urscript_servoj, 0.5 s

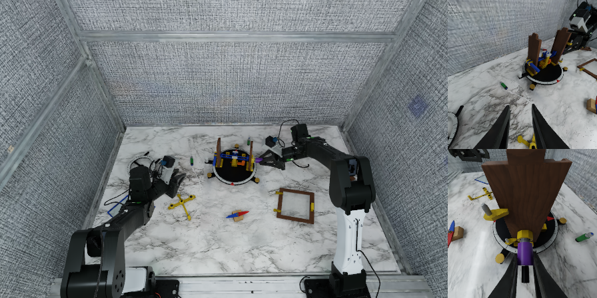R joints 7 128 96 -35 -57 -63, 465 -104 91, 11 86 -50, 99 -13 -1, 22. L joints 2 79 30 23 34 16, 367 221 139, 76 -54 -37, -58 -82 0, 34. Camera -119 60 885, 63 0 -78, -1 -100 0
servoj([0.1210, 2.2392, 1.6685, -0.6025, -0.9970, -1.0948]) # right
rq_move(197) # right
servoj([0.0390, 1.3800, 0.5176, 0.3940, 0.5961, 0.2780]) # left
rq_move(164) # left

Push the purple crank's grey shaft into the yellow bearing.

servoj([0.1484, 2.2578, 1.6562, -0.6254, -0.9281, -1.0715]) # right
rq_move(230) # right
rq_move(163) # left
